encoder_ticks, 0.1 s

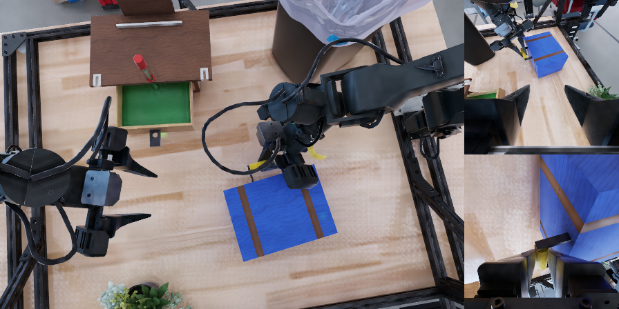R joints -3 90 48 -12 -21 2, -44 -83 97, -33 56 -76, -94 -13 31, 15. L joints -13 68 54 -32 2 1, -80 130 216, -18 -68 -71, -97 25 1, 58. Camera -121 -3 697, 17 -3 -98, -15 -99 0
2014,3067,2588,1913,1807,2074,15,1903,2816,2665,1684,2068,2060,58

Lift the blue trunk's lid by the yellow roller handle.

2040,3026,2626,1844,1833,2089,0,1903,2816,2665,1683,2068,2060,59
